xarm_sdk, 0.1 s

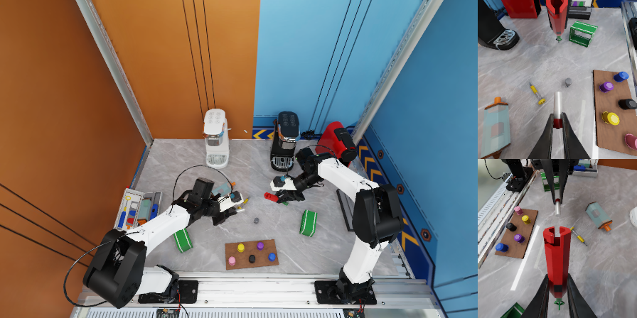R 302 -93 131, -17 69 -70, 97 25 1, 24. L 259 83 106, 24 -72 -66, -97 -25 -8, 13. Camera -123 59 877, 64 1 -76, 1 -100 0
right.set_servo_cartesian([302.0, -92.5, 131.2, 179.4, -45.5, 104.8])
right.set_gripper_position(217)
left.set_servo_cartesian([259.1, 83.2, 105.7, -173.2, -48.7, -80.6])
left.set_gripper_position(115)

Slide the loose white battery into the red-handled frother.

right.set_servo_cartesian([302.1, -92.5, 130.9, 179.4, -45.5, 104.7])
right.set_gripper_position(5)
left.set_servo_cartesian([264.3, 76.3, 136.9, -158.2, -41.2, -98.3])
left.set_gripper_position(0)
